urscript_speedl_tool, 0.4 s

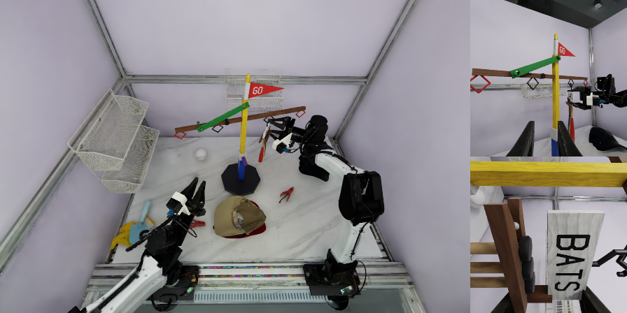R 155 566 630, -91 -1 40, 0 -100 -1, 57. L -109 547 338, 39 -50 78, 90 2 -44, 24. Camera 885, 1 77 64, 100 -1 0

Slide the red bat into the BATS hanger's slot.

speedl(in_tool([0.000, -0.006, 0.000, 0.01, 0.00, 0.02]), a=5) # right
rq_move(126) # right
speedl(in_tool([0.000, 0.000, 0.000, 0.00, 0.00, 0.00]), a=5) # left
rq_move(187) # left
